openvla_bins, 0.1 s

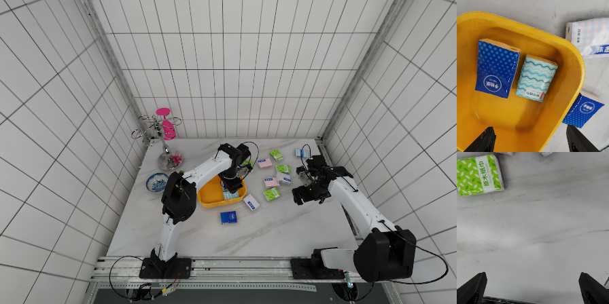R 338 201 807, 1 52 86, 97 -21 12, 93. L 5 161 874, -2 63 78, 52 67 -53, 72. Camera 890, -1 -65 -76

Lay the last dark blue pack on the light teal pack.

128 128 128 128 128 128 255 128 140 119 133 113 107 216
